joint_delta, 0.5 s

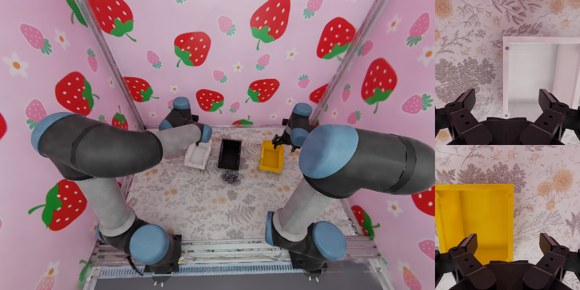R joints -196 -83 122 -129 -90 -3, 476 -305 111, 0 0 -100, -23 -97 0, 85. L joints -203 -76 112 -126 -90 -8, 530 229 110, -1 0 -100, -25 -97 1, 85. Camera -119 74 895, 63 -1 -78, -2 -100 0

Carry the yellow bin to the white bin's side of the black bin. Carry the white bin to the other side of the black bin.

R500510512480500499460 L499507509483500500460
